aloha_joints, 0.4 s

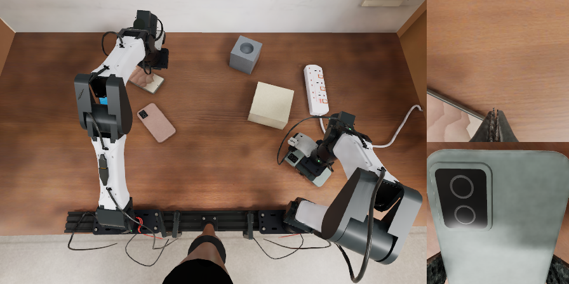R joints -24 80 36 -45 0 -69, 181 -329 30, 2 -1 -100, 72 -69 2, 74. L joints -8 138 116 -45 -1 -1, 558 189 59, 40 -3 -92, -9 -100 -1, 0. Camera -17 -2 806, 34 -1 -94, 0 -100 1
[-0.132, 2.405, 2.021, -0.784, -0.020, -0.018, 0.00, -0.425, 1.388, 0.625, -0.793, 0.003, -1.210, 0.82]

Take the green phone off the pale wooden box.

[-0.132, 2.405, 2.021, -0.784, -0.020, -0.018, 0.00, -0.433, 1.436, 0.605, -0.757, 0.005, -1.219, 0.36]
